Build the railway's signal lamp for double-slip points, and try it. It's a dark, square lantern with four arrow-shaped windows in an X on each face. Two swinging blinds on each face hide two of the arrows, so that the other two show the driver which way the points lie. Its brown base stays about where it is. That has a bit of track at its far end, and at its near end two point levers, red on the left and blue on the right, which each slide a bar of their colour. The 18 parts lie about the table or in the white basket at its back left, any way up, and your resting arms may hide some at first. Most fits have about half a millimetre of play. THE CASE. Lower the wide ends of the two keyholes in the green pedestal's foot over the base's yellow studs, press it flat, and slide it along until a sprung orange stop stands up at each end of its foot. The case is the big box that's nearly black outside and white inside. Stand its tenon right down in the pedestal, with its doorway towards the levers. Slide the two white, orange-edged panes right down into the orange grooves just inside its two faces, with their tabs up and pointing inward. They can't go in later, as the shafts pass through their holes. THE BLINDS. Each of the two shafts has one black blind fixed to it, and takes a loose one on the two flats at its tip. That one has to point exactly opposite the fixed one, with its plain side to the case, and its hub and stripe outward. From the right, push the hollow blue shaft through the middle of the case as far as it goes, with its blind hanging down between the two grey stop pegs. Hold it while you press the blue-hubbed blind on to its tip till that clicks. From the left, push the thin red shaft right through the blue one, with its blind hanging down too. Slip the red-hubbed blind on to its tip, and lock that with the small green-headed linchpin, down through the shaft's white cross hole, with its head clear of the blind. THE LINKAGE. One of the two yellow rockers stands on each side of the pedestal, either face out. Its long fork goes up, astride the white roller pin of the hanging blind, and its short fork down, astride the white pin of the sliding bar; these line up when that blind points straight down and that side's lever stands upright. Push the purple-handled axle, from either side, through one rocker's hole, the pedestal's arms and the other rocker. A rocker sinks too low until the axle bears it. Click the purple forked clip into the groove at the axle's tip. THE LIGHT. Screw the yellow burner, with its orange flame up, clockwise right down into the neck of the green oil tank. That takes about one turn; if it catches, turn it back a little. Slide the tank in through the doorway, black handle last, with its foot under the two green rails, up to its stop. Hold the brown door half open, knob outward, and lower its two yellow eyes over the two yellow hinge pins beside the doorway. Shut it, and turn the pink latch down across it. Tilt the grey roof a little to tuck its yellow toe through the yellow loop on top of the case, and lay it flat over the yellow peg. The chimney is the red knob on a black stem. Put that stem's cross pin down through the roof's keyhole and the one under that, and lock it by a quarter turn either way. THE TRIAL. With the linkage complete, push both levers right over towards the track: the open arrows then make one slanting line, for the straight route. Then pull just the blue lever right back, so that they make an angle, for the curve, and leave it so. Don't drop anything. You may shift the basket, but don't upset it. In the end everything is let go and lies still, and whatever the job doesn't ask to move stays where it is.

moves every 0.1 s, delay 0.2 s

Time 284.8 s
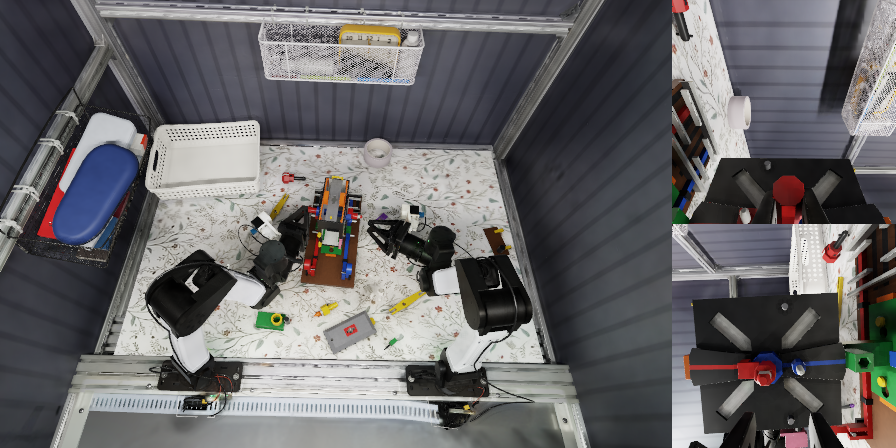C562 R529708357413508549506600496034 L487708372533500595500400500017

R509527462479502478500
R510537461475504477500
R509536459474504476500
R510530460476504476500
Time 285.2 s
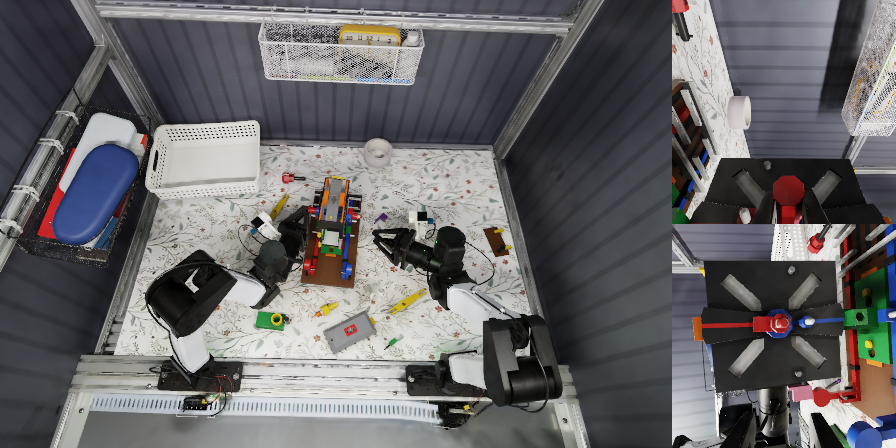C562 R532709347419530550524595482034 L487708372533500595500400500017

R511524461478505476500
R512520462479505476500
R513519461479506476500
R515517461480506476495
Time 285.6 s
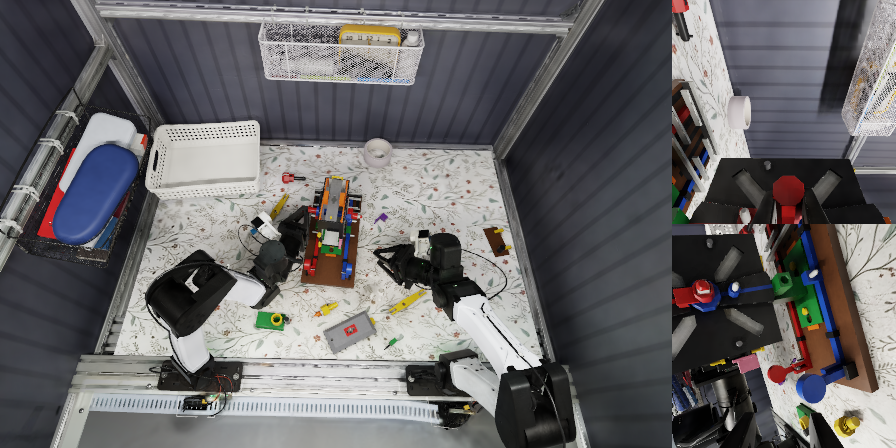C562 R533715336430556545541583462034 L487708372533500595500400500017

R516516461480507476495
R517514461480508476500
R518512461481509476500
R519511462481510476500
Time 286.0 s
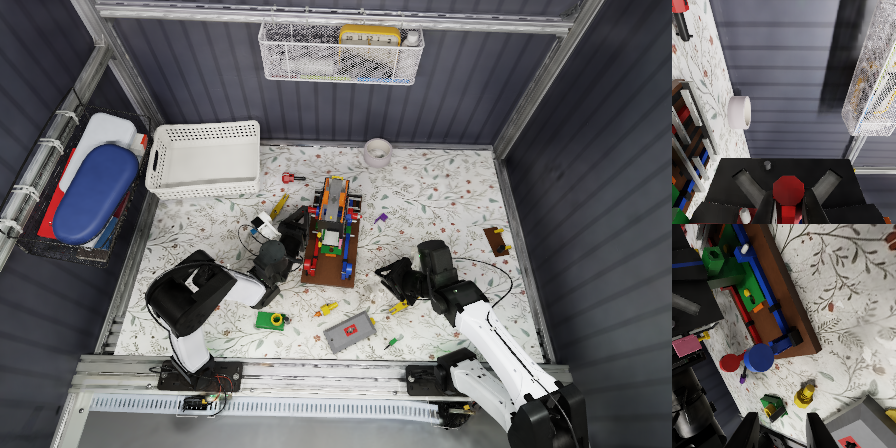C562 R535719326444574536555566449030 L487708372533500595500400500017

R520510462482510476500
R521509463482511476500
R521510463482511476500
R522510463482512475500
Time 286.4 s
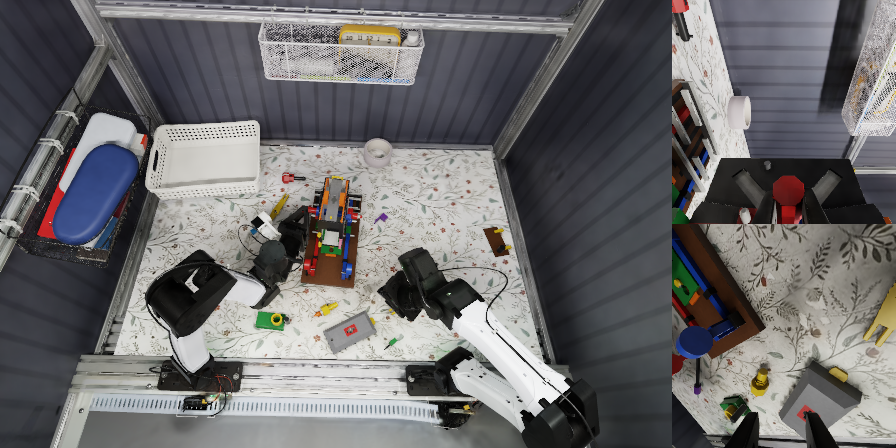C562 R537722314465591522565540436030 L487708372533500595500400500017

R522509463483512475500
R519505474488510482500
R518504476489509483500
R517503477490508485500
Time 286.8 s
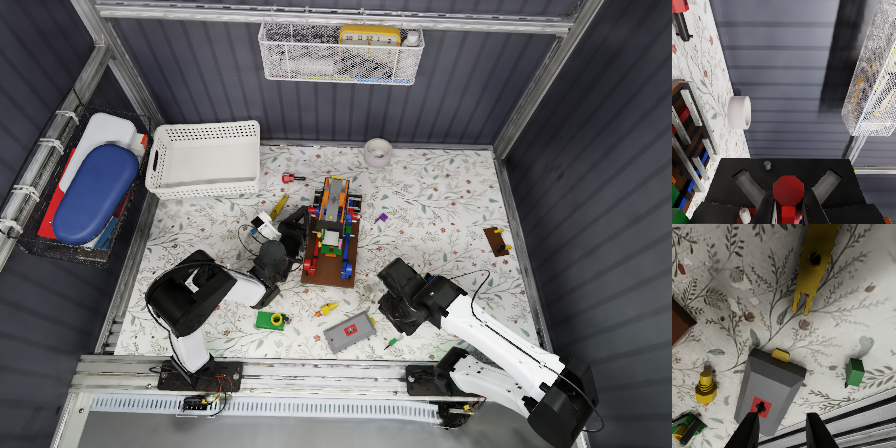C562 R540726304485598509567517428030 L487708372533500595500400500017

R514503476490507485500
R512501482492506488500
R511501486495505491500
R509502490498504494500
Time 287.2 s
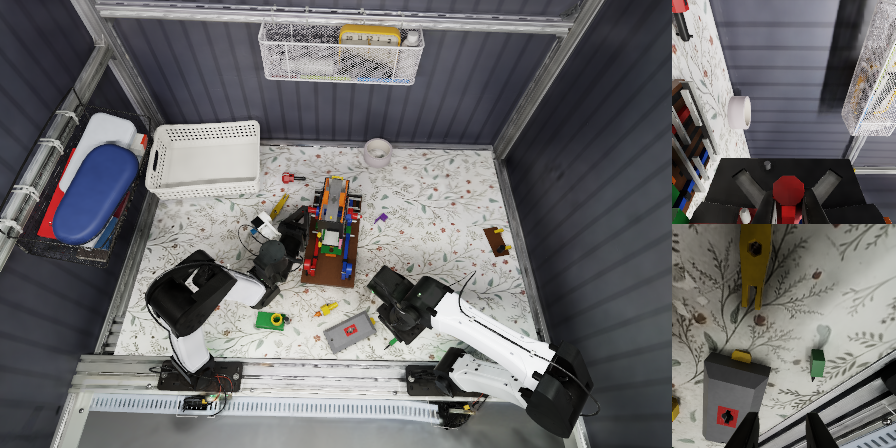C562 R542728299495600501565504424030 L487708372532500595500400500017

R508504490499503495500
R510506490498502495500
R510507490498502496500
R508507491499502497500
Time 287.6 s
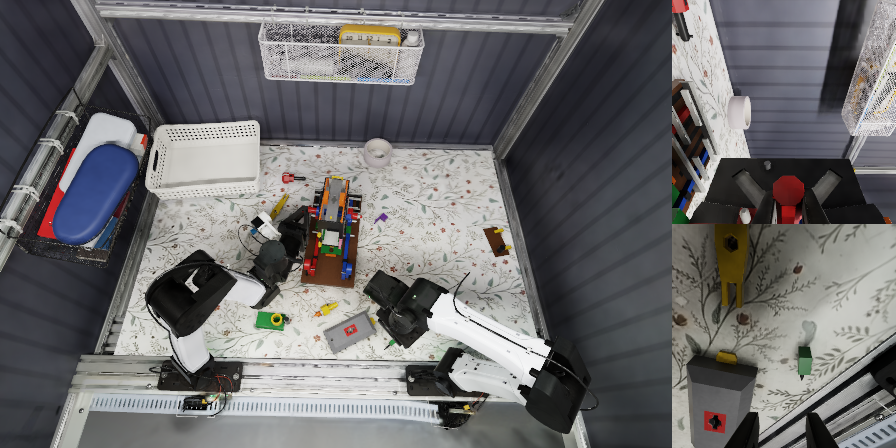C562 R543729297497600500564502423030 L487708372532500595500400500017

R507506491500502497500
R506504493500501497500
R506501495499501497500
R506500497499502497500
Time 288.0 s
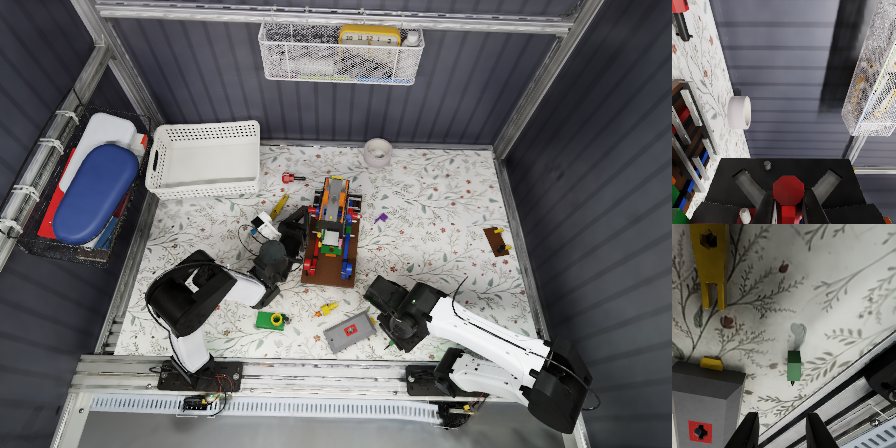C562 R543731295498600500564501423030 L487708372532500595500400500017

R506500496499501497500
R506500496499501497500
R507500496499501497500
R507500496499501497500
R506500496499501497500
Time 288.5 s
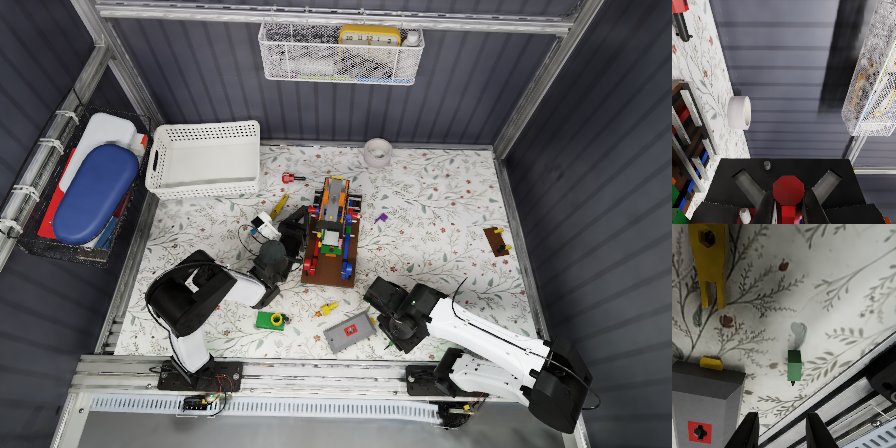C562 R543731296498600500563502422030 L487708372532500595500400500017

R505500496
R504500497
R502500499
hold
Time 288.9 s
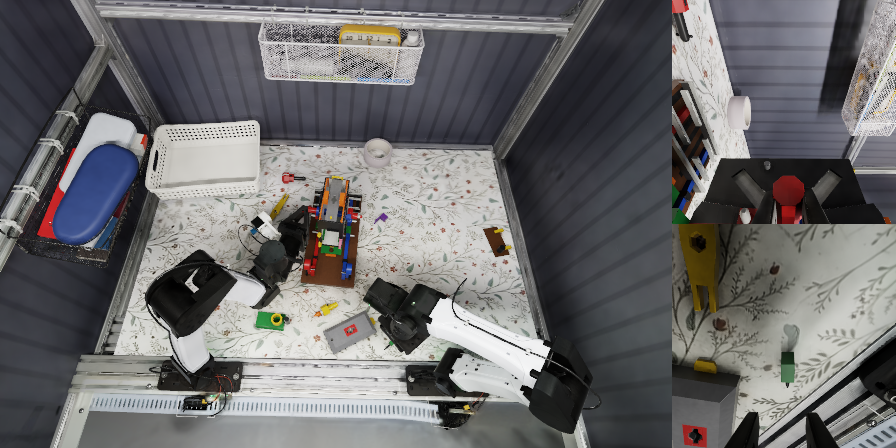C562 R544731295500600500562500422030 L487708372532500595500400500017

hold
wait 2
R501510501
R501518501
R501519502
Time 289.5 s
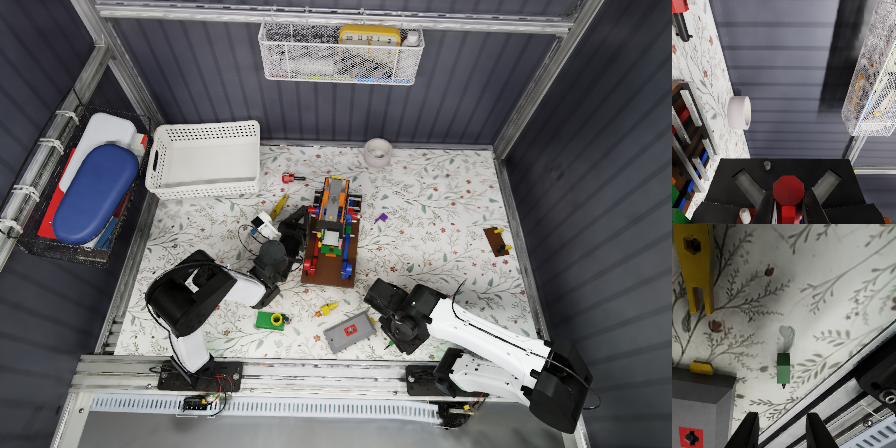C562 R545733294501600499562498422030 L487708372532500595500400500017

R496517504
R493515506502499503500
R493515506502499503500
R494511506
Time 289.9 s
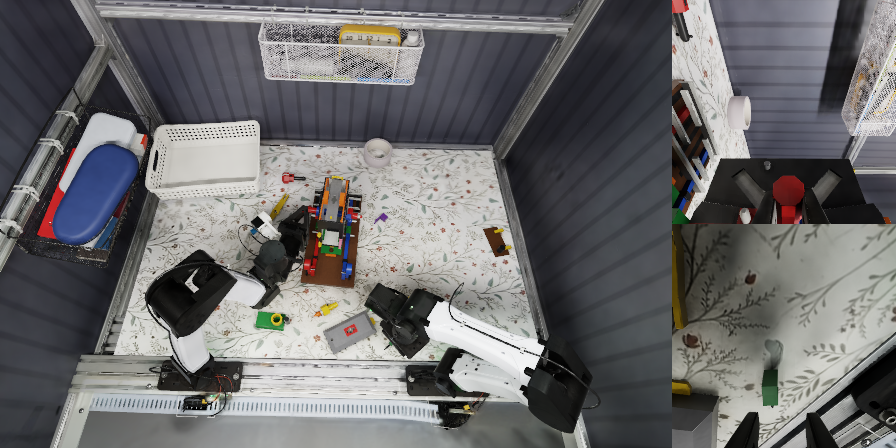C562 R546738293502600498562497422030 L487708372532500595500400500017

R494509506
R494509505
R495510504
R496511504
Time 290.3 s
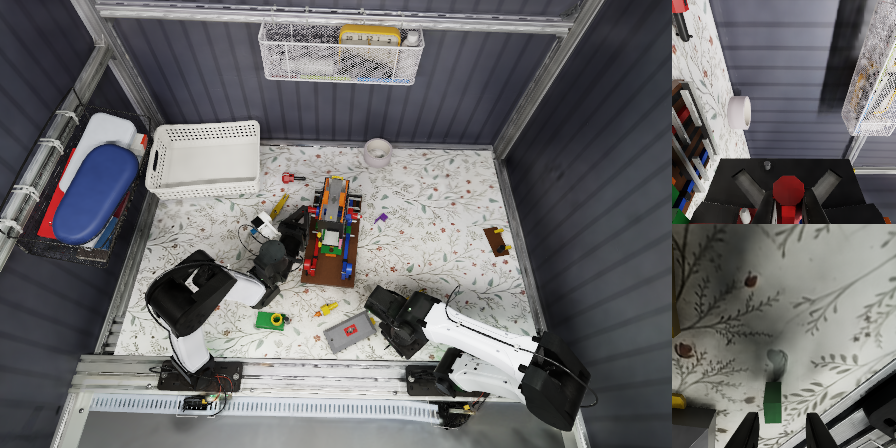C562 R546741293501600499562498422030 L487708372532500595500400500017

R495510504
R495508504
R495505505
R496503504
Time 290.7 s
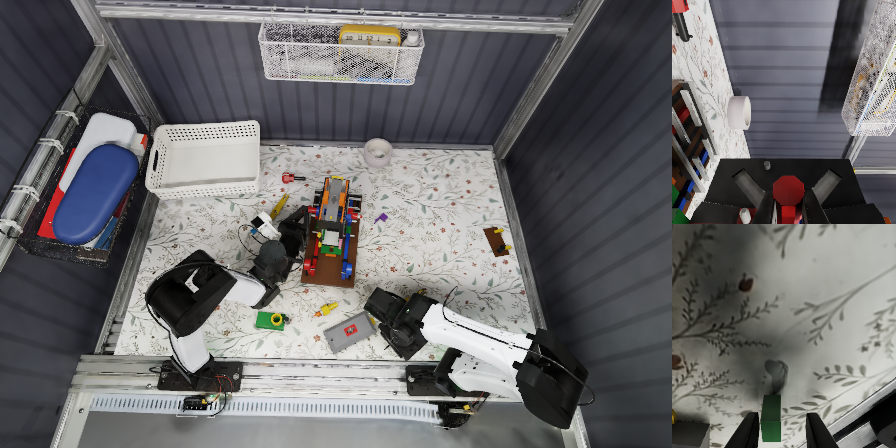C562 R546743293501600499562498422030 L487708372532500595500400500017

R496502504
R497502503
R497501503
R498501502
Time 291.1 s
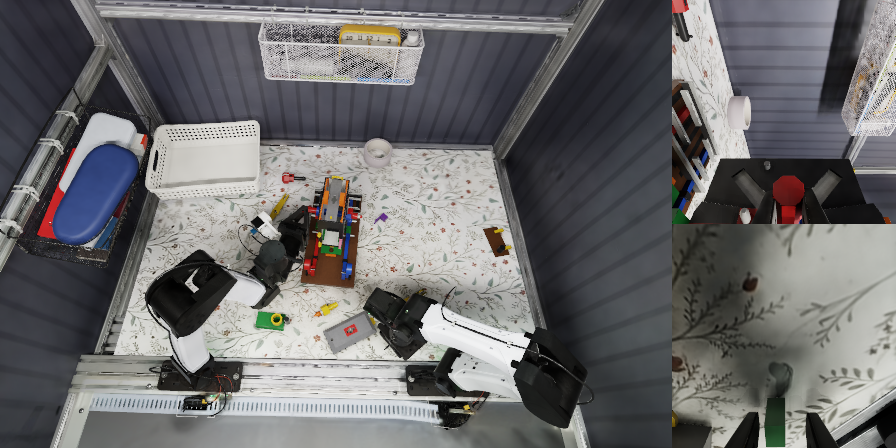C562 R545744294500600499562499422030 L487708372532500595500400500017

R499501502
hold
hold
hold
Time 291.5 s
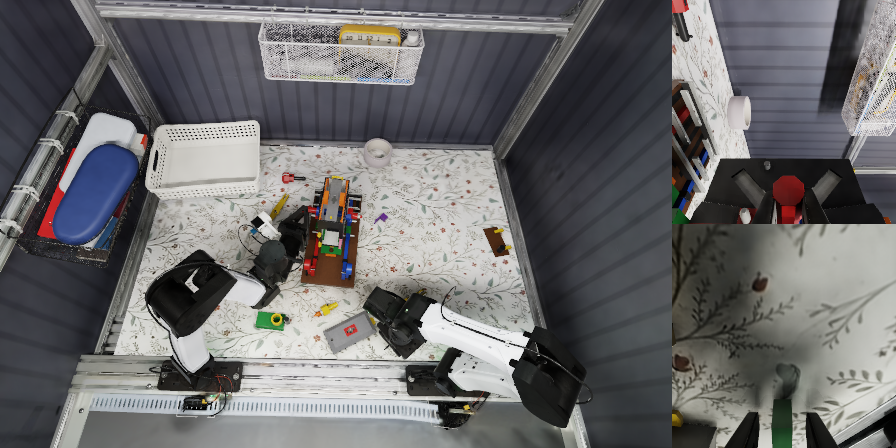C562 R545744295500600500563500422030 L487708372532500595500400500017

hold
R500500499499500499481
R500500499499500500481
R500499499500500500479
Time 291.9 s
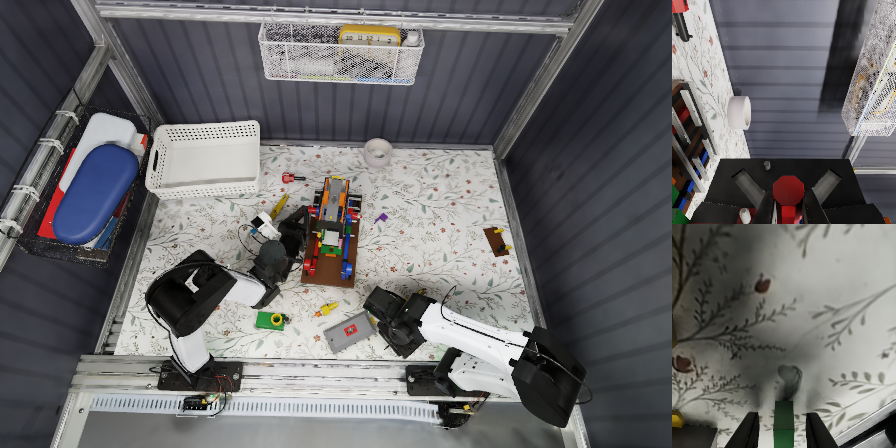C562 R545744295500600500563500422021 L487708372532500595500400500017

R499499500500500500489
R499499500500500500491
R500499500500501500491
R500499500500501500491
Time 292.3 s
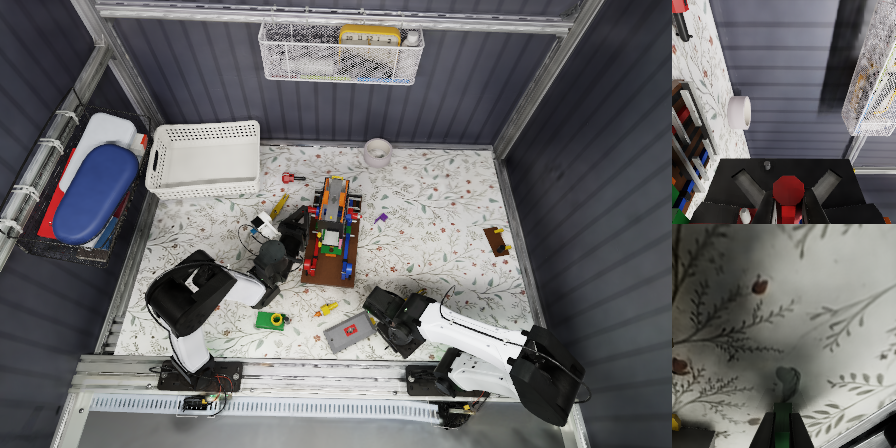C562 R545744295500600499563499422010 L487708372532500595500400500017

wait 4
R499486503
R498473506
R494466516505496502491
R493468522510491503491
R496475523514485502492
R497480523517481502492
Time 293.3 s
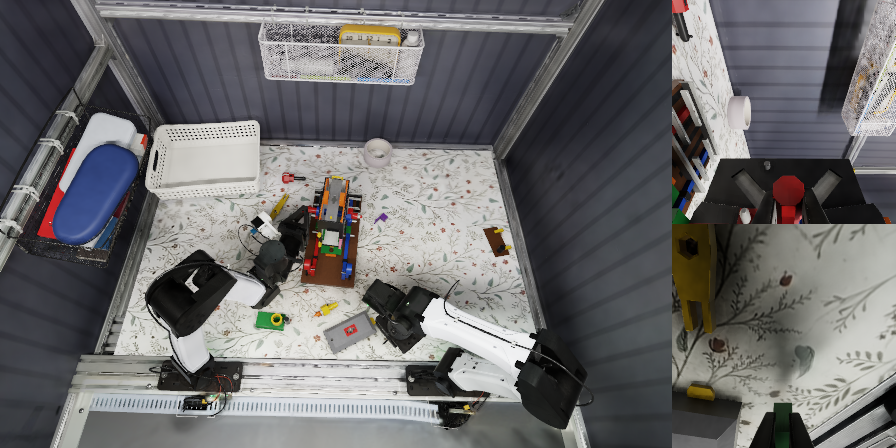C562 R543736299497600504564504423010 L487708372532500595500400500017

R495480526520480502492
R492480529522480503492
R489480532523480504492
R488479534523479505492
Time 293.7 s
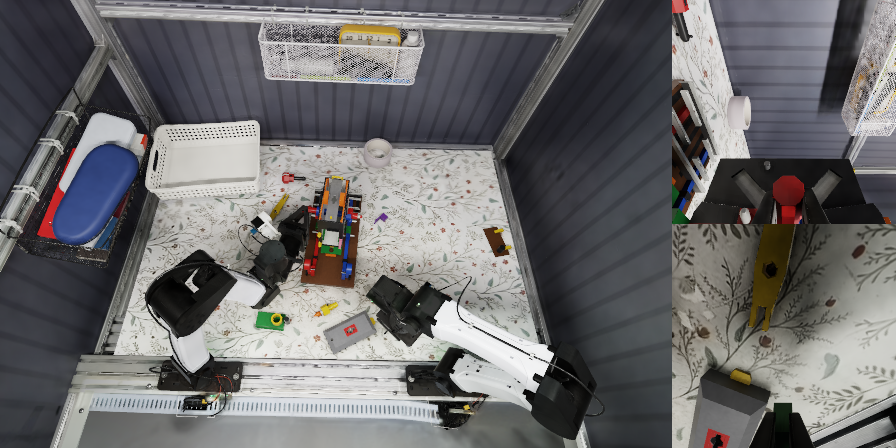C562 R543730305493598520576518438010 L487708372532500595500400500017

R487480534523479505492
R487481534524479505492
R487482533524479504492
R486482533524478504492
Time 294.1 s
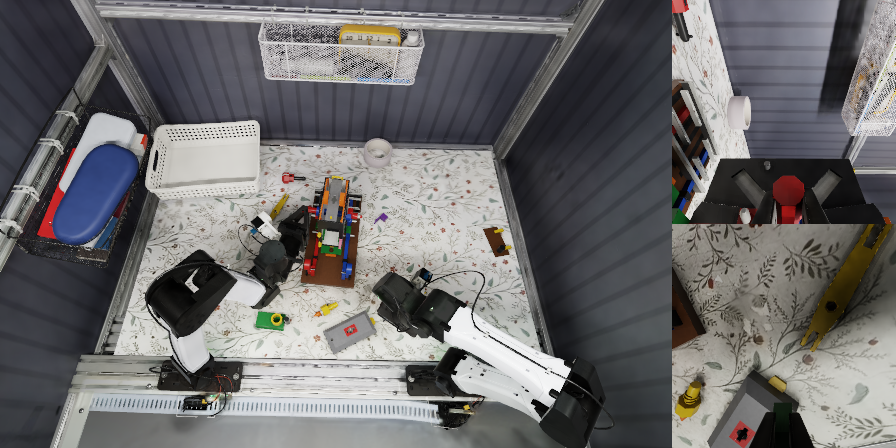C562 R541725312485592535584531455010 L487708372532500595500400500017

R485479534525478505492
R483478533525478506492
R481477532525477507492
R478476531525476507492
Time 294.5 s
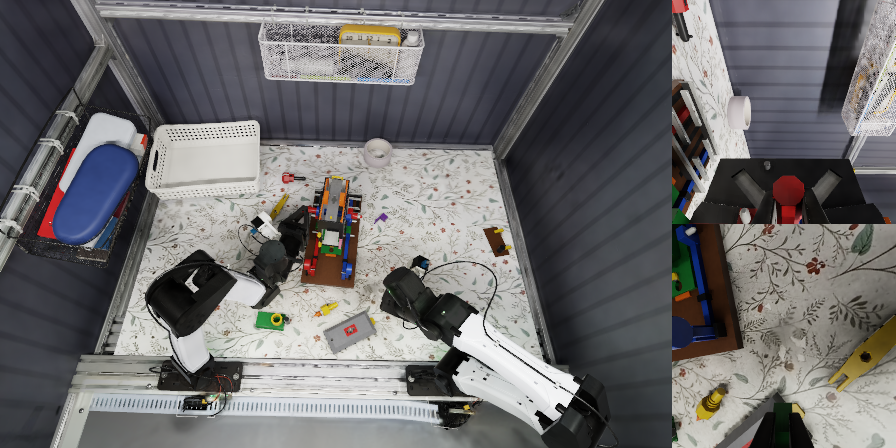C562 R541721320476584549589539477010 L487708372532500595500400500017

R477475531526475507492
R476472530526474508492
R476470530527474509492
R475467530528474509492
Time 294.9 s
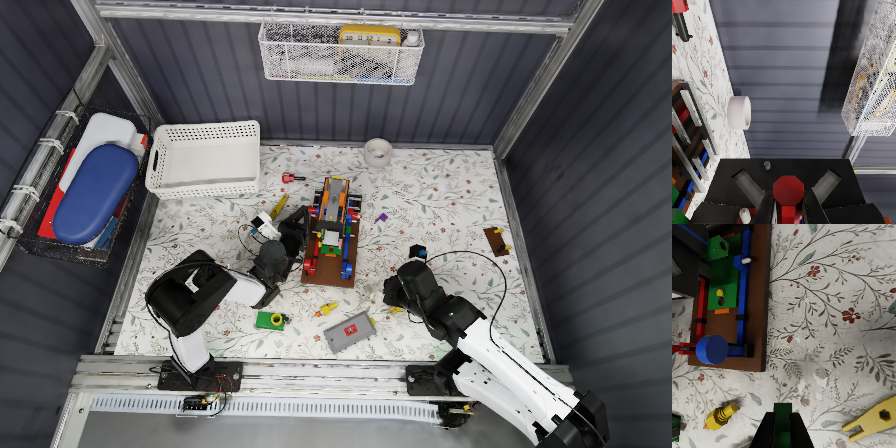C562 R539718327465573558590544500010 L487708372532500595500400500017

R474466529529473509492
R474466528529473509492
R475466527529473509492
R475464526530473509492
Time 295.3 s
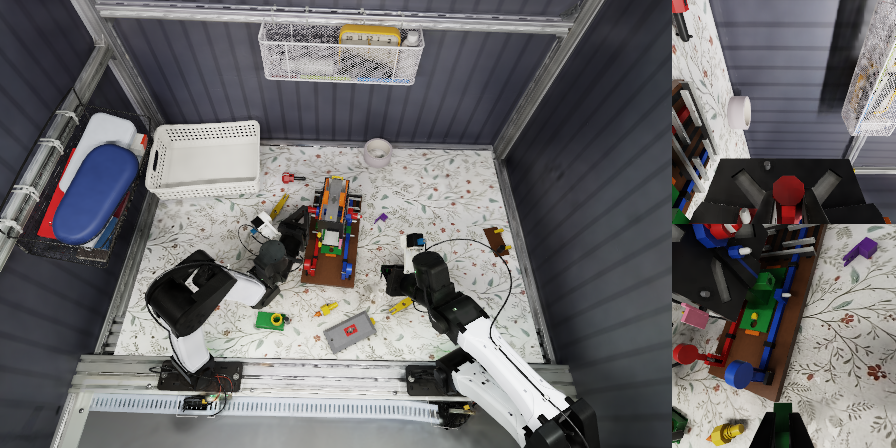C562 R537714336450560563586545524010 L487708372532500595500400500017

R475462525531473509492
R476461524532473509492
R478461523532473509492
R479459522533473509492
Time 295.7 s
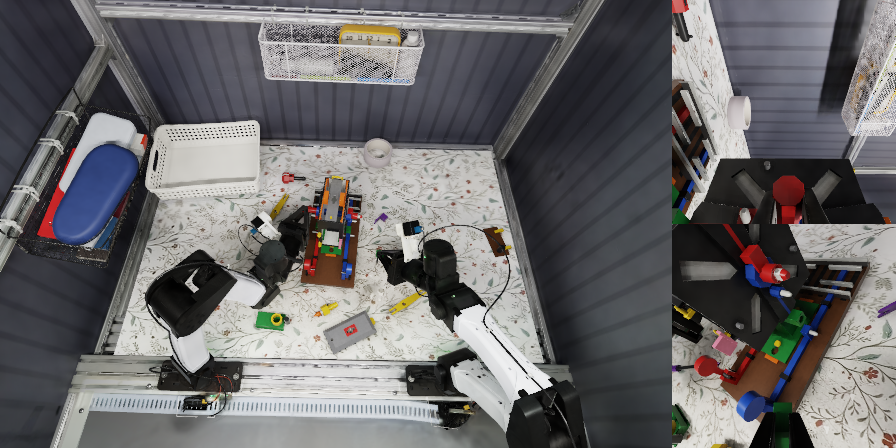C562 R533710345434544561575543550010 L487708372532500595500400500017

R479456522534473509492
R479451522536473509492
R480448522537474509492
R482451521537474509492
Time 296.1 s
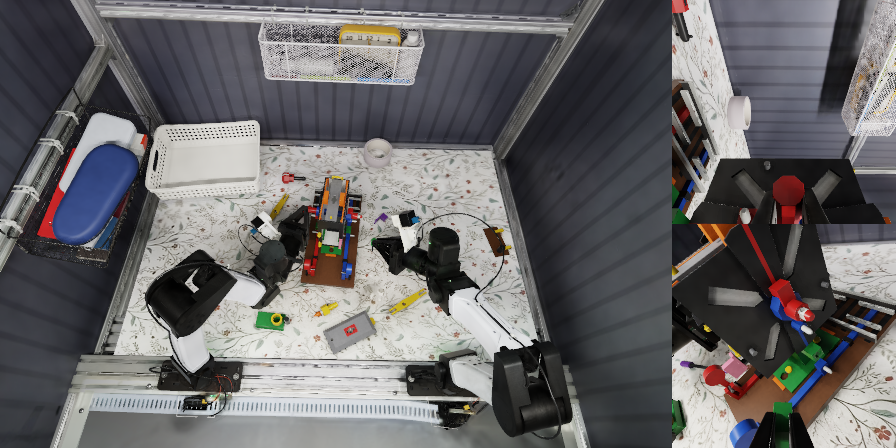C562 R530706353421530553561536571010 L487708372532500595500400500017

R484454519536475508492
R485458518535475508492
R486461516533477507492
R488465513530480506492
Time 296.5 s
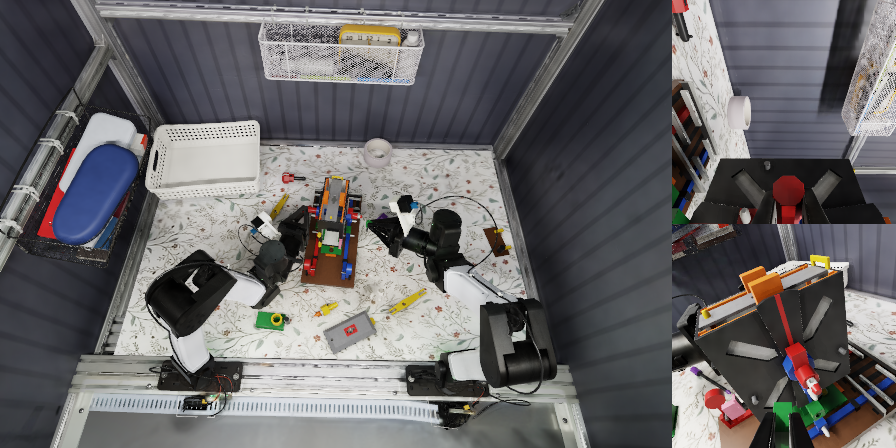C562 R526699361410513542544522587010 L487708372532500595500400500017

R491470509526483504492
R494475503521487503492
R495484501516491502492
R496493499512493502492
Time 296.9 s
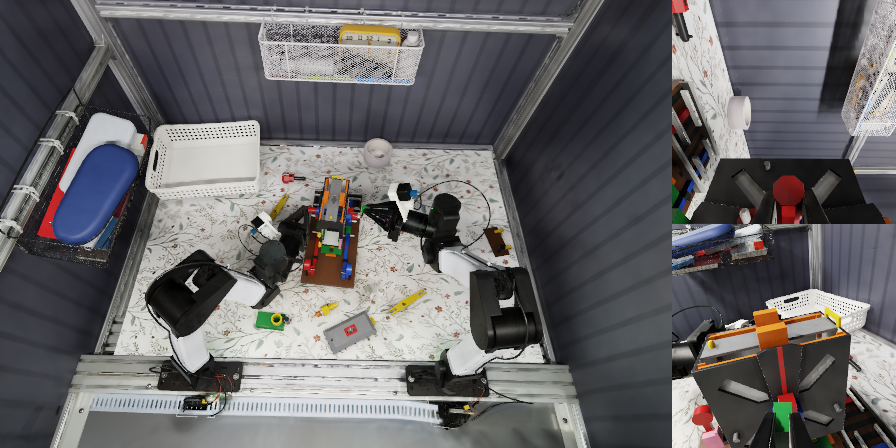C562 R524694366405504532532509594010 L487708372532500595500400500017

R497498500510495501492
R497500501509496501492
R496499501509496501492
R496499502509496501492
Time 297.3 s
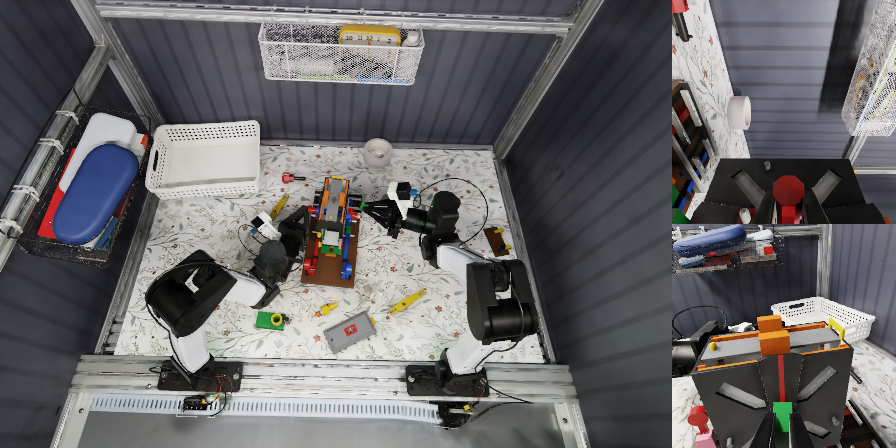C562 R524695366405503530530506595010 L487708372532500595500400500017

R497498501508496501492
R498494500508497501492
R498491499508497501492
R498491499508497501492
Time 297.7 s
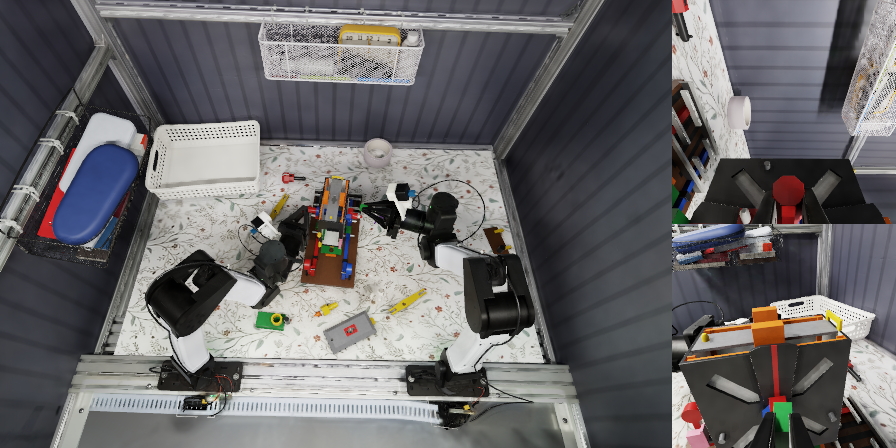C562 R524697367404503529530506595010 L487708372532500595500400500017

R498491499508497501492
R499492499507497501492
R499493499506497501492
R499496499504498500492
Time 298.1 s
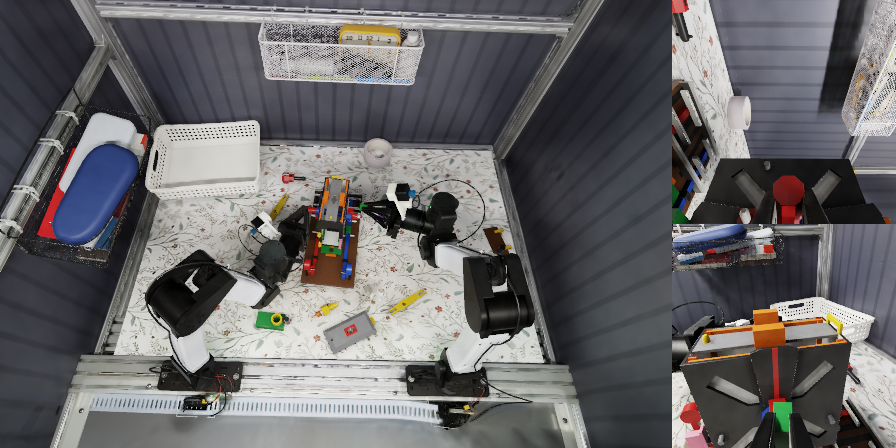C562 R523696367404501529529503596010 L487708372532500595500400500017

R499499499
hold
hold
hold
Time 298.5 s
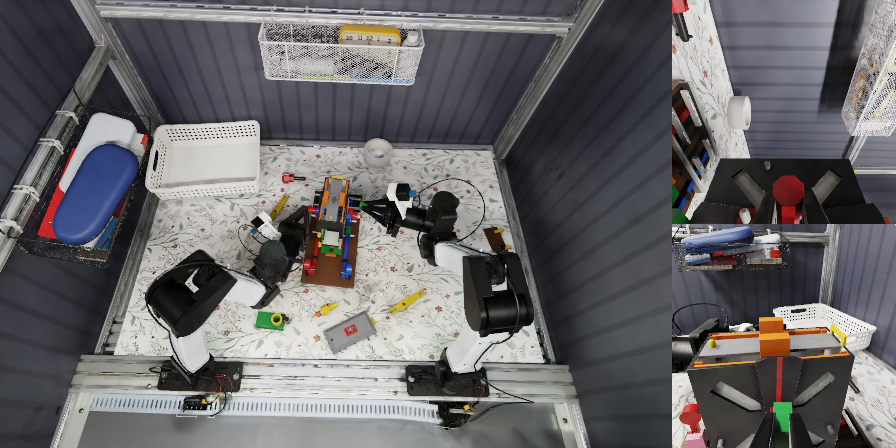C562 R523695367404500527527499596010 L487708372532500595500400500017

hold
R500502500500501499492
R499504499500503499492
R499506499
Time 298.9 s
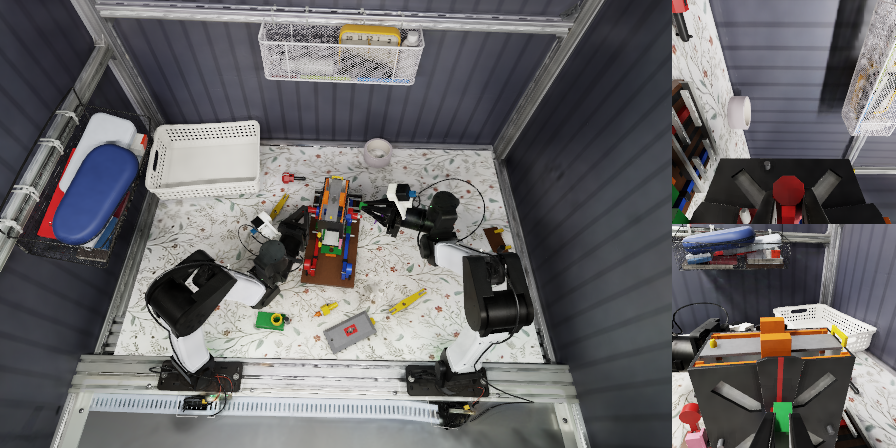C562 R523695367404500527527498596010 L487708372532500595500400500017

R500507499
R500509499
R500510498
R499512498
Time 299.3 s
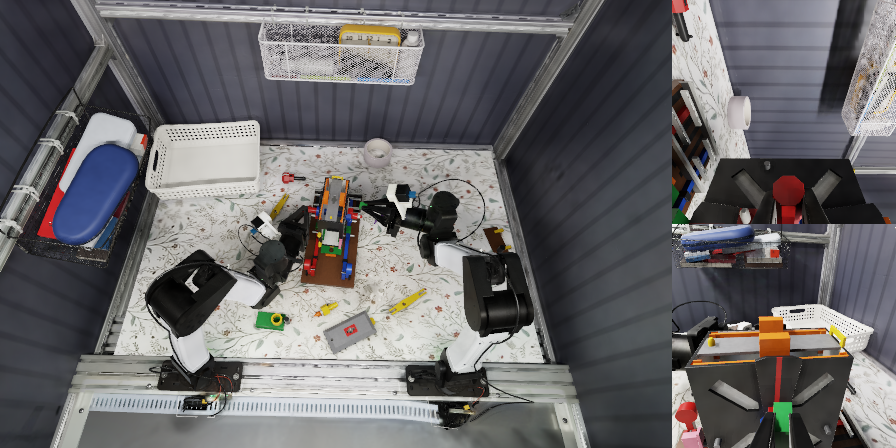C562 R523695367404500527527497596010 L487708372532500595500400500017

R499513498
R499511499
R499509498
R499507498
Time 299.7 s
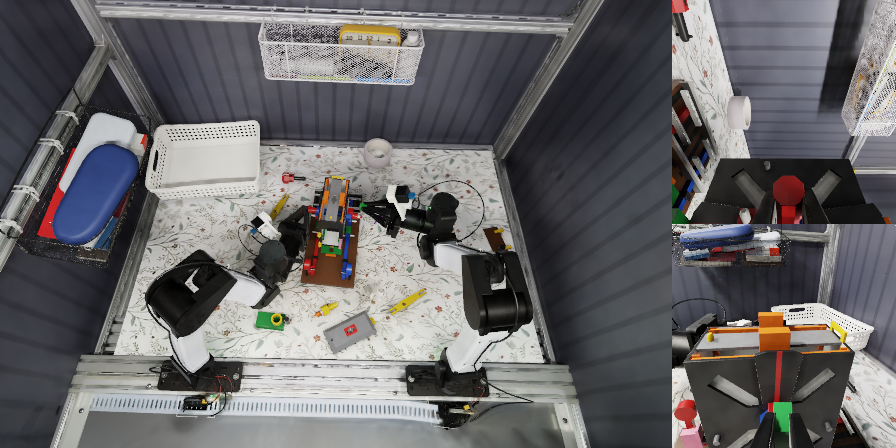C562 R523697367404500527527497596010 L487708372532500595500400500017

R499507498
R499507498
R499506498
R500503499
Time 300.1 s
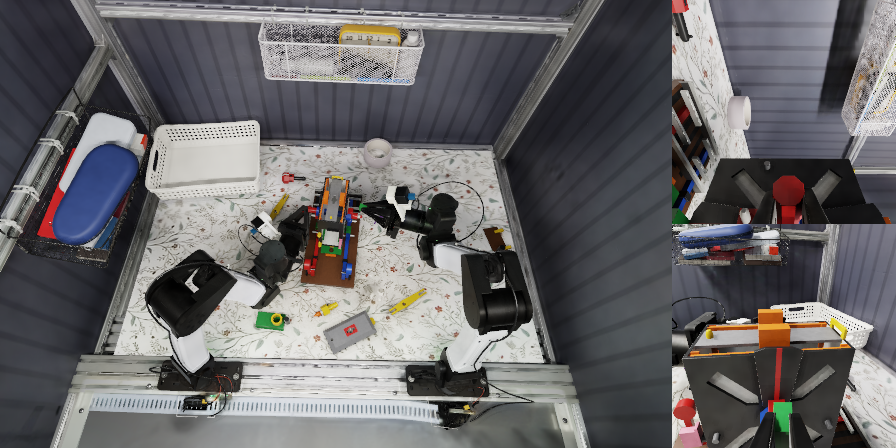C562 R523698367404501528528498596010 L487708372532500595500400500017

hold
hold
hold
R500501500
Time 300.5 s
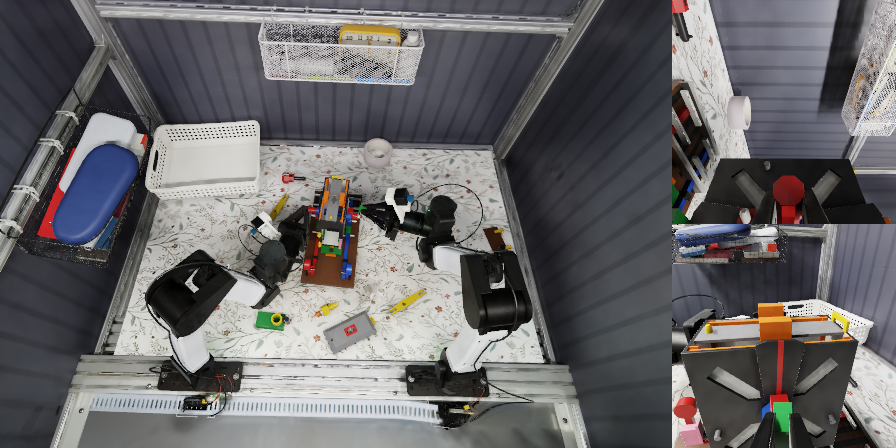C562 R523698367404501529529498596010 L487708372532500595500400500017

R500503500
R500504500
R500506500
R500507500
R500508500
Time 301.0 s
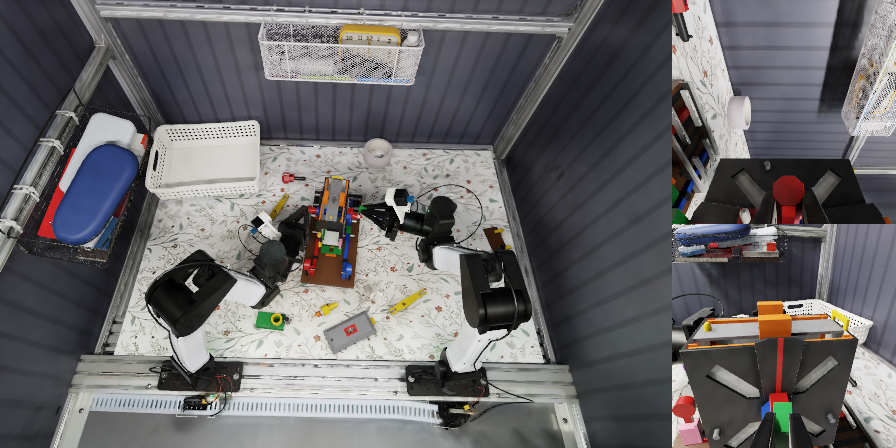C562 R523700367404501529529498596010 L487708372532500595500400500017

R501509500
R501510500
R501509501
R501508501
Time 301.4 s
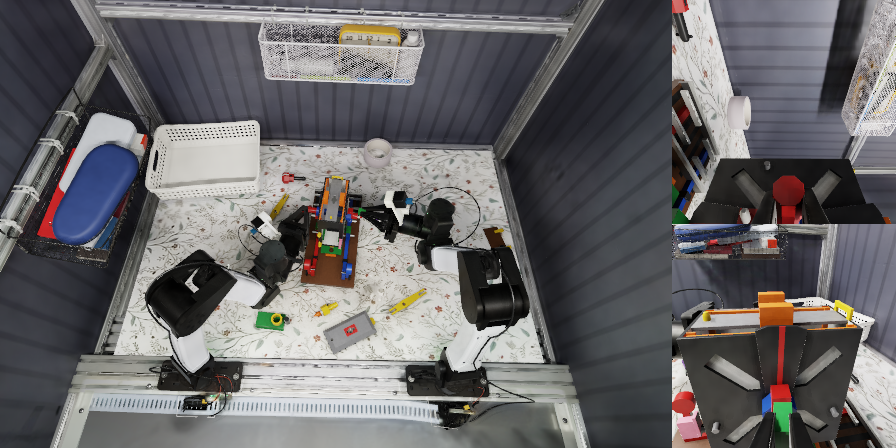C562 R523702367404501529529499596010 L487708372532500595500400500017

R501505501
R501502500
hold
hold
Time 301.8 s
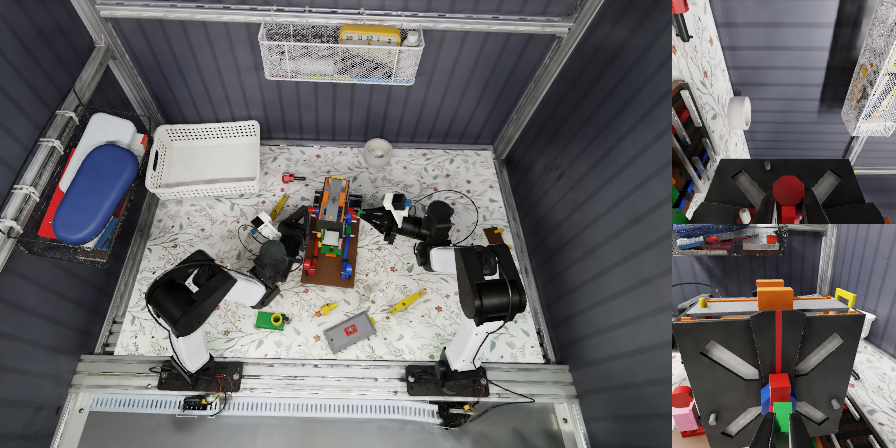C562 R523704367404501529529498596010 L487708373532500595500400500017

hold
R501502500
R501503500
R501504500
R501504500498499500492
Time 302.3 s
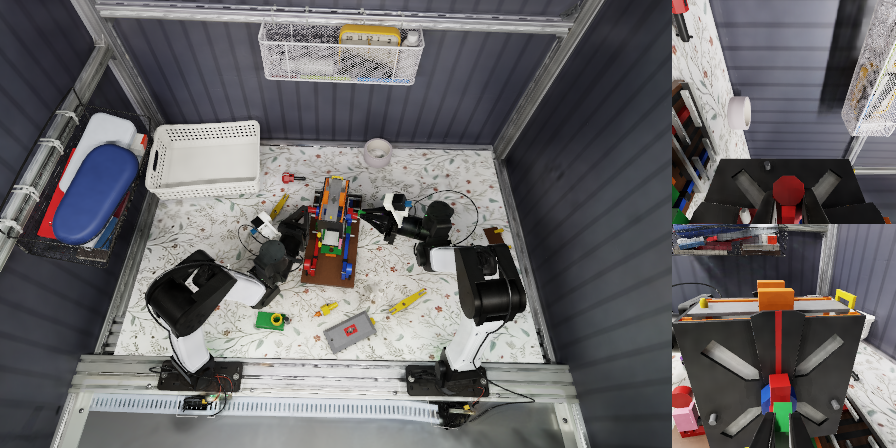C562 R523704367404501529529498596010 L487708373532500595500400500017

R501504500
R501505500497499499492
R500504500497499499492
R500504499497499500492
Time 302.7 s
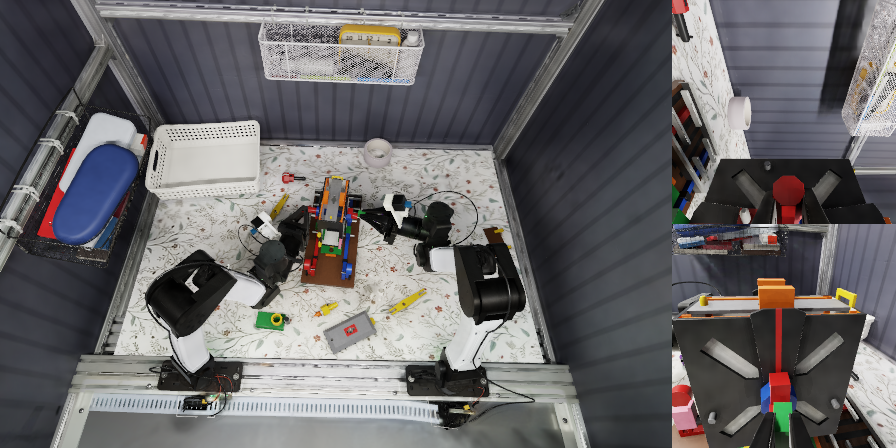C562 R523704367404501529529497596010 L487709373532500595500400500017

R500504500497500500492
R501504500497500500492
R500504500497499500492
R500504499497499500492
R500504500
R500504500
R500504500
R500500500500500500492
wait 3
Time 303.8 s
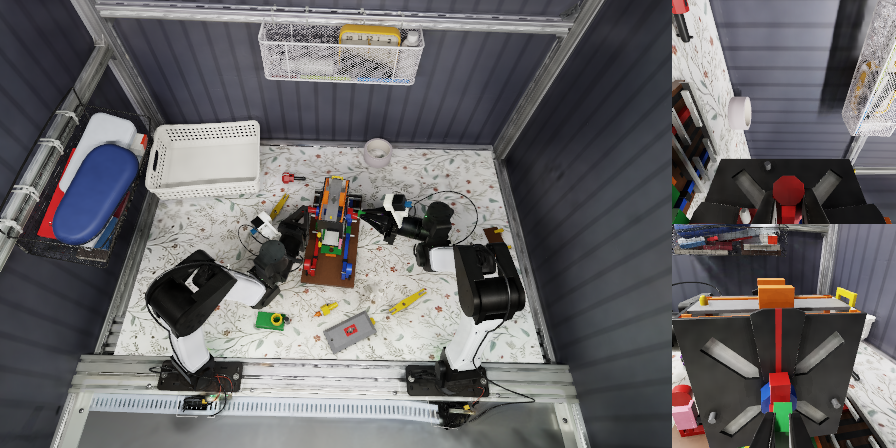C562 R523704367404500529529498596010 L487709373532500595500400500017

R500500500500500500514
R500500500500500500509
R500500500500500500507
R500495500
R500492499504500501500
R500492500504500501500
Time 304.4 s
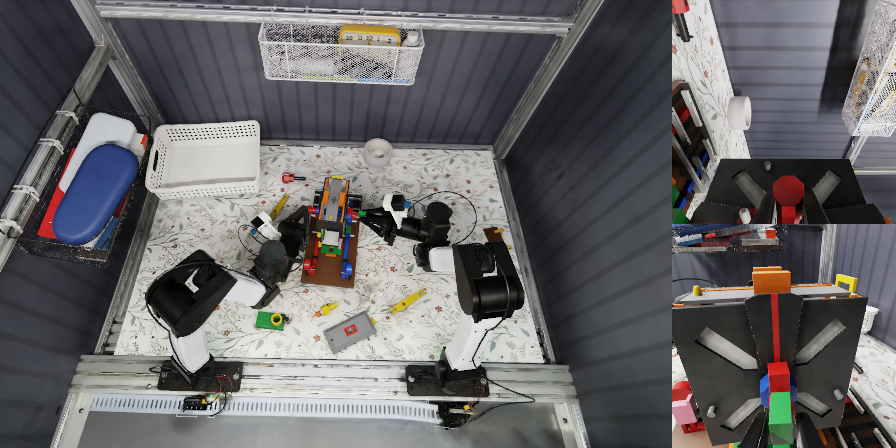C562 R523707367404502529529501596019 L487708373532500595500400500017

R500492500504500501500
R500493500504500500500
R500494500
R500495500
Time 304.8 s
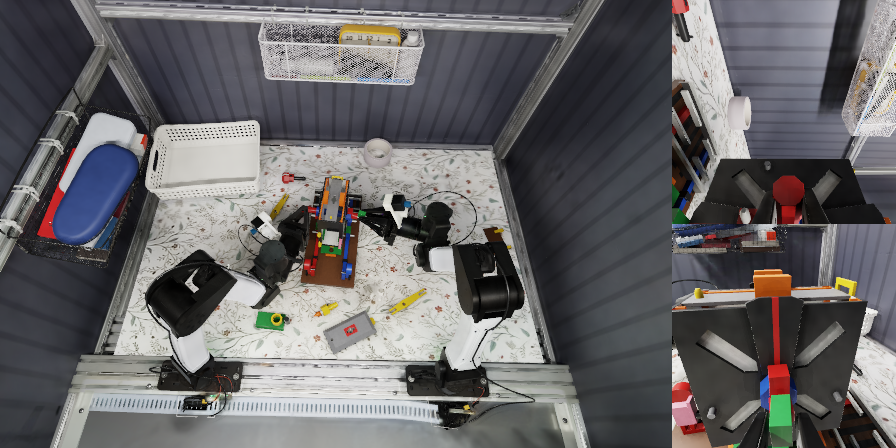C562 R523706367404501529529500596019 L487708373532500595500400500017

R500495500
R500495500
R500495500
R500496500
R500498500
hold
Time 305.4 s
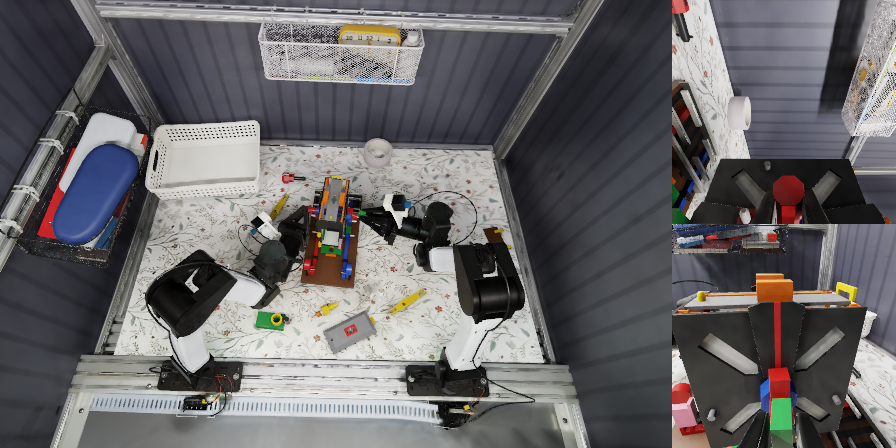C562 R523705367404501529529498596019 L487708373532500595500400500017

hold
L500500500500499500520
L500500500500499500520
L500500500500499500517
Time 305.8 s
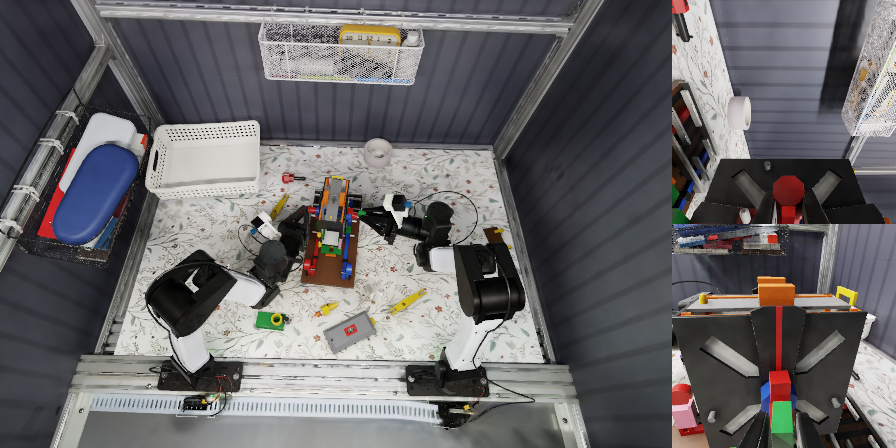C562 R523705367404501529529497596019 L487708373532500595500400500018

L500505499
L500508498497500502500
L500508498497500502500
L500508498497500502500
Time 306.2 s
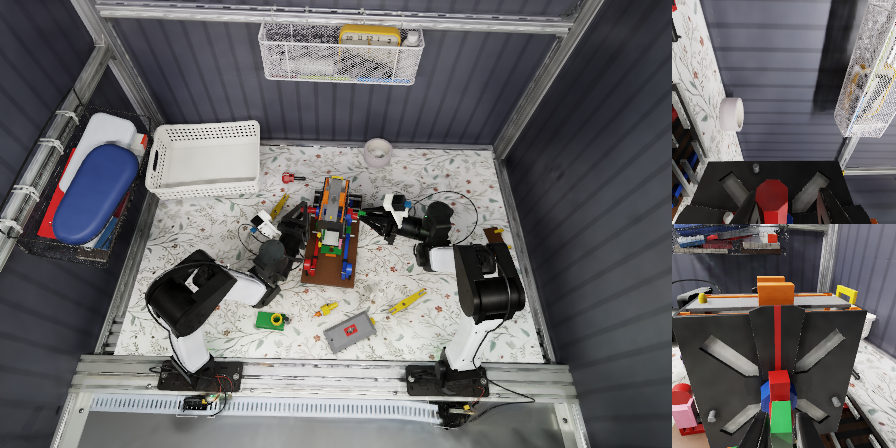C562 R523705367404501529529498596019 L487706373531497595498400497035

L500507498498501502500
L500507499
L500505499
L499505499
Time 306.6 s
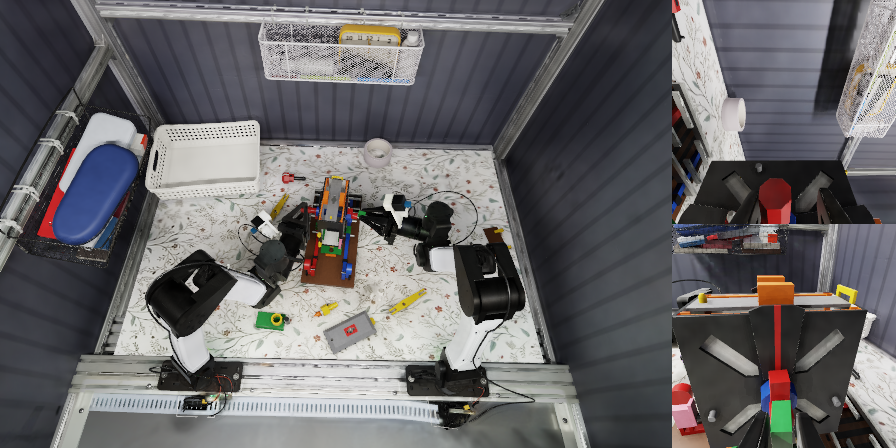C562 R523705367404501529529498596019 L487707373531498595499400498035

L499504499
L499502499
L500501500
hold
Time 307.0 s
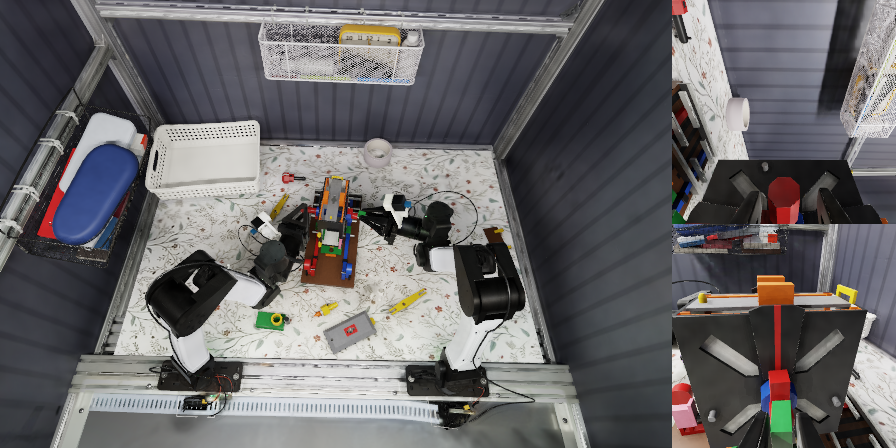C562 R523705367404501529529498596019 L487708372531499595500400499035

hold
R514499496 L496500488
R527499492 L492501475
R538498485498507499500 L486502478498505505500
R540498477496514497500 L485495490498508509500
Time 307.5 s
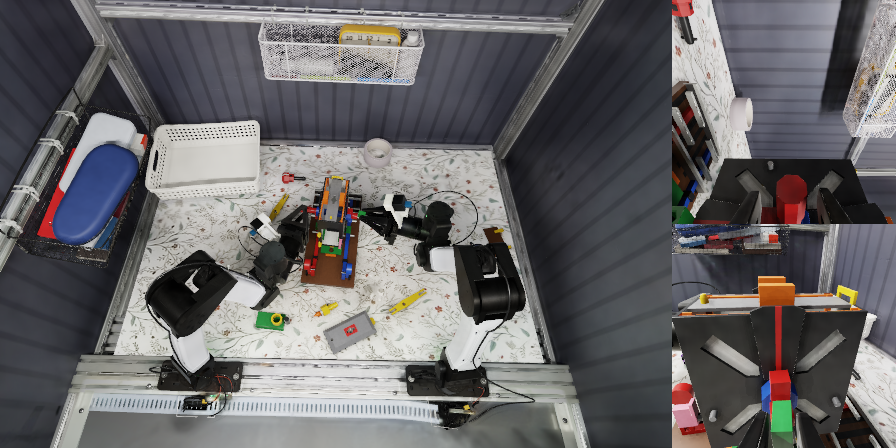C562 R526704367404501529529497596019 L485712369532503595502400502035

R524500478496511497500 L491491499500508508500
R523500481495514496500 L492500503496510513500
R528507484492519495500 L497512502492514518500
R536511480489524494500 L495515503490517521500
